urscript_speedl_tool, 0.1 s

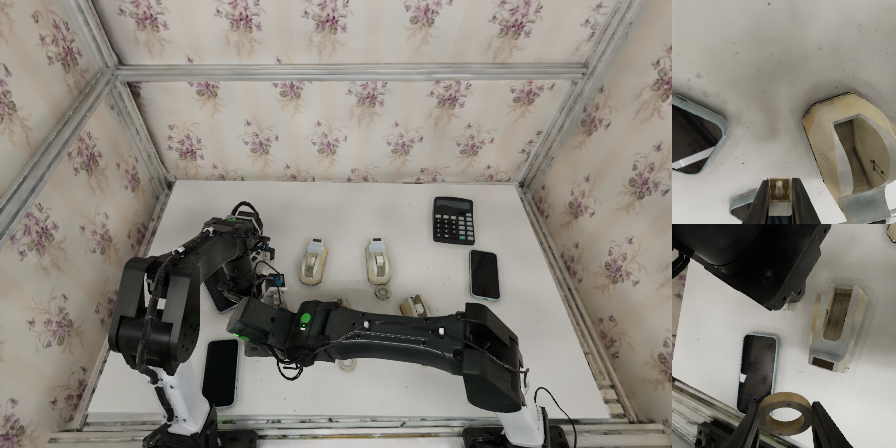R -139 732 317, -43 81 40, 91 38 18, 36. L -187 813 428, 5 100 -8, 92 -8 -38, 17. Camera 870, 1 77 64, 100 -1 0

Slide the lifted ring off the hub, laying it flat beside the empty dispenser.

speedl(in_tool([-0.064, 0.035, 0.144, -0.64, -0.46, -0.62]), a=5) # right
rq_move(186) # right
speedl(in_tool([0.001, 0.004, 0.056, 0.02, 0.02, 0.02]), a=5) # left
rq_move(251) # left
